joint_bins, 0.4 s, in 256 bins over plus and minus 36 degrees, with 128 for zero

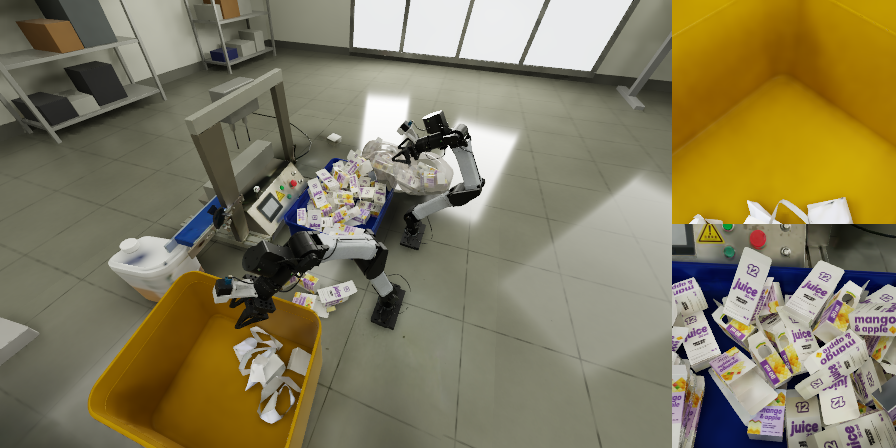R joints -9 51 107 -89 -6 -10, 143 -224 440, 85 -2 -53, 2 -100 7, 95. L joints 52 113 140 -64 0 0, 314 624 387, 49 63 -60, 79 -61 0, 60. Camera -44 810 1017, 30 -65 -70, -91 -42 0

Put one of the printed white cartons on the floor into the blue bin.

128 128 128 128 128 128 255 128 128 129 127 128 128 162
